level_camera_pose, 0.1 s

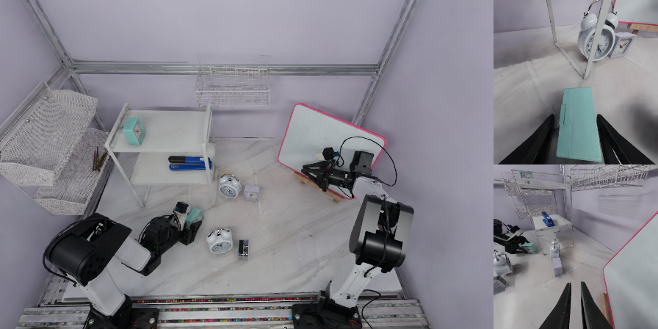R 220 684 550, -86 21 47, 48 0 88, 12. L -189 847 434, 45 46 76, 87 -6 -49, 59. Camera 879, 1 77 64, 100 -1 0
R555671387414521547548500588012 L453712358545546576587494451059

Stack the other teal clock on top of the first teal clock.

L452712357546546576587494451060
